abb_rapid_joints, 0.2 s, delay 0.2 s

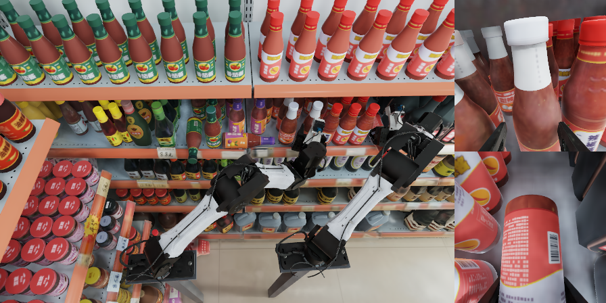R joints -50 130 91 -20 -37 -37, 414 -573 45, 73 6 -68, -1 -99 -10, 57. L joints -62 149 103 39 -45 1, 407 -295 109, 95 -30 -7, -31 -95 -10, 54. Camera -172 25 881, 55 -2 -84, -7 -100 -2
T_ROB_R: MoveAbsJ [-50.3,129.6,91.1,-19.9,-37.0,-36.8], vmax, fine, tool0;
T_ROB_R: g_MoveTo 57.2;
T_ROB_L: MoveAbsJ [-62.3,148.9,103.2,39.4,-44.8,1.0], vmax, fine, tool0;
T_ROB_L: g_MoveTo 53.5;

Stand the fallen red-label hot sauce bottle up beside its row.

T_ROB_R: MoveAbsJ [-52.1,124.9,86.8,-16.4,-40.4,-36.3], vmax, fine, tool0;
T_ROB_R: g_MoveTo 16.0;
T_ROB_L: MoveAbsJ [-63.7,145.2,100.0,45.5,-47.0,1.4], vmax, fine, tool0;
